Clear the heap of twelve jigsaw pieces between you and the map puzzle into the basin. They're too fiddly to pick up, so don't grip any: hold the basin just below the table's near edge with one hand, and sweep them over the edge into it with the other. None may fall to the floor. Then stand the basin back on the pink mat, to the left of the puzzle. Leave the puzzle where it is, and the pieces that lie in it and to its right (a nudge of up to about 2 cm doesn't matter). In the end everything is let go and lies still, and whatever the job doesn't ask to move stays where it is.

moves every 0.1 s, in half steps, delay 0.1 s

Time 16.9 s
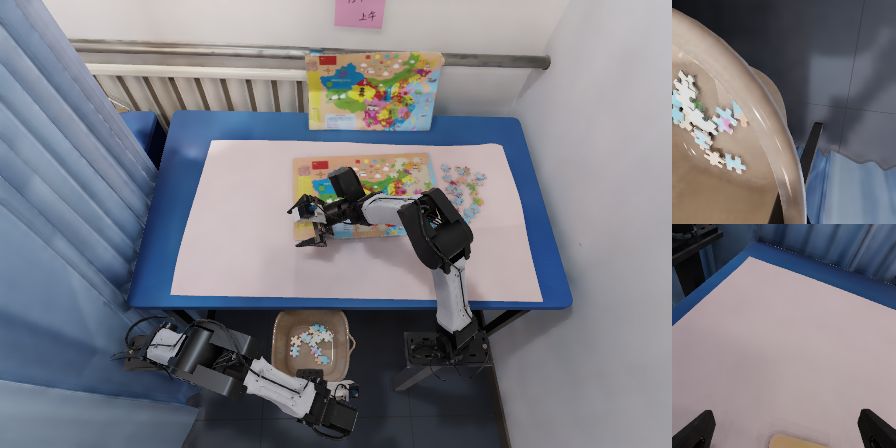C560 R476729374411543485473479594094 L489767283499593537498537407002

hold
hold
R518496501498508498500 L499502484
R536490503495514495500 L498504465
R575478504489528492500 L498498443
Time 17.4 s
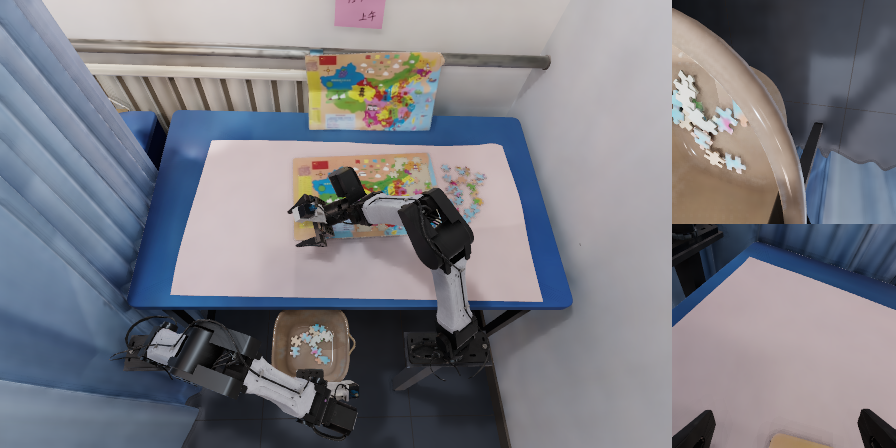C560 R477727374411543486475478594094 L490766282500593536499536407002

R601474506484540489500 L493494429
R623472507478550486500 L483452448
R629472508476554485500 L478412476503496507499
R631476506473556483500 L476376498505494507499
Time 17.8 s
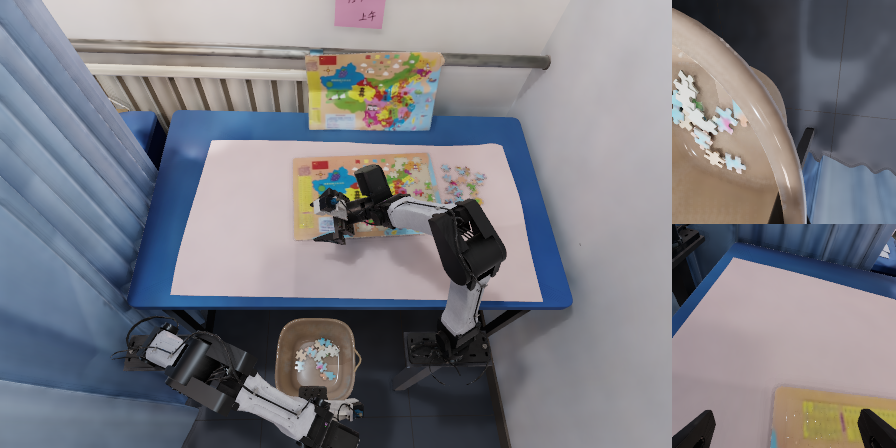C560 R495718375411545503495482598094 L492763272502593536497536407002

R634482502469558482500 L480346507503494505499
R628490501467556482500 L485330503
R625496497464554483500 L480332507
R599510494466542484500 L455356536505498507499
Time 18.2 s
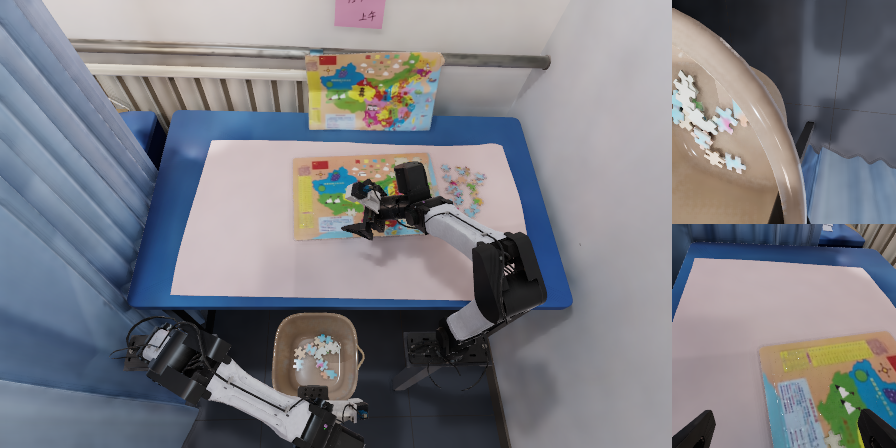C560 R515707378417549525522488597094 L494739271504594535499535406002

R577522490468534486500 L431376565506498511499
R545534488474520489500 L401418604506500511499
R522534490479512492500 L388452630506502511499
R511530494485508495500 L382480641506506509499
